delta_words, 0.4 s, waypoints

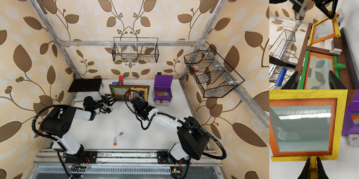R 49 676 413, 4 62 78, 100 0 -5, 10. L -160 638 430, 90 1 44, 9 98 -20, 51. Camera 801, 0 78 63, 100 0 0

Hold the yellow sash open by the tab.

R right 1 down 47 away 58 tipaway 18 tipright 1 close 4 L left 66 down 9 near 6 tipnear 17 ccw 13 tipright 5 open 1
